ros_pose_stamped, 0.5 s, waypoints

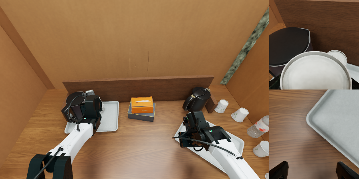R 220 -227 152, 32 0 -95, 1 -100 1, 54. L 432 297 218, 81 43 -40, 41 -90 -12, 59. Camera -43 31 820, 69 0 -73, -2 -100 -2
right_pose: {position: {x: 0.2202, y: -0.2275, z: 0.1522}, orientation: {x: 0.987, y: 0.004, z: 0.162, w: 0.002}}
right_gripper: {position: 0.0545}
left_pose: {position: {x: 0.4325, y: 0.2974, z: 0.2178}, orientation: {x: -0.825, y: -0.146, z: -0.520, w: 0.167}}
left_gripper: {position: 0.0592}

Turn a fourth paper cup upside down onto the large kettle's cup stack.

right_pose: {position: {x: 0.2204, y: -0.2275, z: 0.1523}, orientation: {x: 0.987, y: 0.004, z: 0.163, w: 0.002}}
right_gripper: {position: 0.0540}
left_pose: {position: {x: 0.4981, y: 0.2882, z: 0.2458}, orientation: {x: -0.721, y: -0.252, z: -0.612, w: 0.203}}
left_gripper: {position: 0.0486}
